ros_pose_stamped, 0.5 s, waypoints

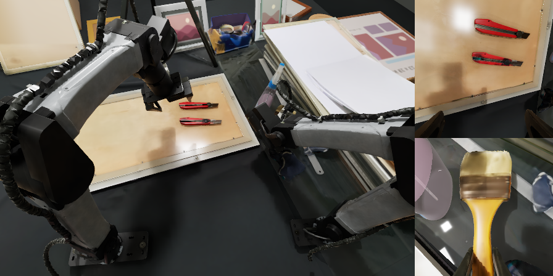R 330 -225 47, 53 -41 -74, -61 -80 1, 22. L 369 124 181, 16 -23 -96, 15 -96 25, 92. Camera -2 71 635, 48 -8 -88, -7 -100 5
right_pose: {position: {x: 0.3302, y: -0.2246, z: 0.0471}, orientation: {x: 0.885, y: -0.297, z: 0.337, w: 0.118}}
right_gripper: {position: 0.0225}
left_pose: {position: {x: 0.3691, y: 0.1237, z: 0.1810}, orientation: {x: 0.986, y: 0.086, z: 0.068, w: 0.123}}
left_gripper: {position: 0.0924}

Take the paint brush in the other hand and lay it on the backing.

right_pose: {position: {x: 0.3302, y: -0.2242, z: 0.0471}, orientation: {x: 0.886, y: -0.297, z: 0.337, w: 0.117}}
right_gripper: {position: 0.0000}
left_pose: {position: {x: 0.3483, y: 0.1302, z: 0.1909}, orientation: {x: 0.975, y: 0.213, z: 0.023, w: 0.062}}
left_gripper: {position: 0.0929}
